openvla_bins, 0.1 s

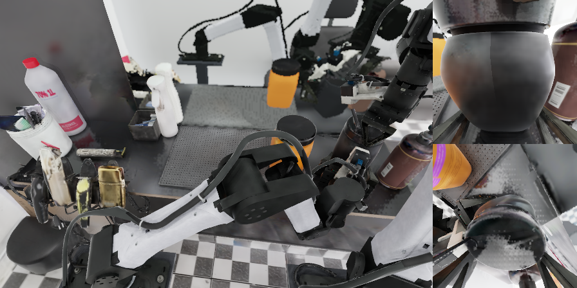R 384 -28 545, 2 70 72, 74 -49 46, 91. L 360 51 621, 54 -63 56, 84 39 -38, 88. Camera 539, -4 -69 -72

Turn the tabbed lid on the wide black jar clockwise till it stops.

128 128 128 128 128 128 255 128 128 128 128 128 128 231
